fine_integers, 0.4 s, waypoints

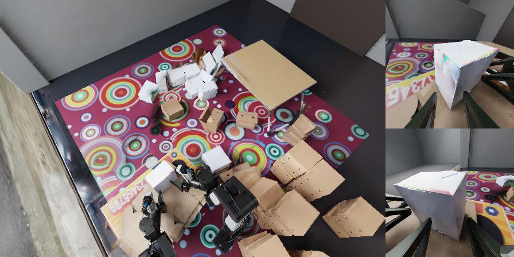R 361 -124 283, 90 39 -22, 37 -92 -12, 65. L 368 -2 278, 73 -65 -21, -63 -76 16, 48. Camera 85 36 1260, 35 -37 -86, -72 -69 0
36116,-12365,28251,-22073,-3166,-17166,6508,36804,-164,27780,20069,-5885,15320,4780

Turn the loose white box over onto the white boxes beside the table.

36194,-11896,28158,-22098,-3160,-17134,6396,36861,-923,27869,20074,-5881,15309,4836
